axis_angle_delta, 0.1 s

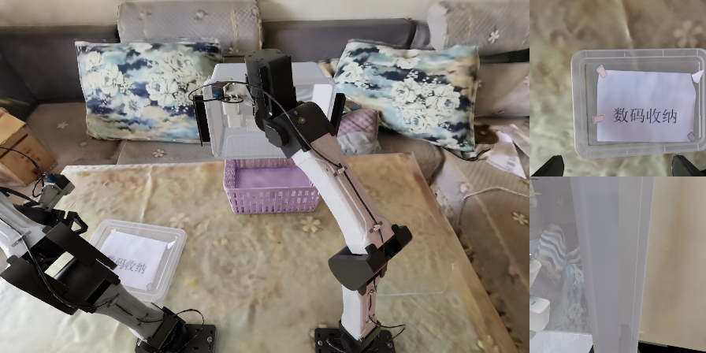R 451 6 484, 98 6 -20, 20 0 98, 10. L 213 500 209, 37 -13 -92, -16 -98 8, 78. Camera -101 -4 819, 62 2 -78, 3 -100 0

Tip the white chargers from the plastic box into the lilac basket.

right position: 1.8 -3.3 3.7; rotation: 0.26 -0.96 -0.10 11.2; gripper: 0.0
left position: 0.0 0.0 0.0
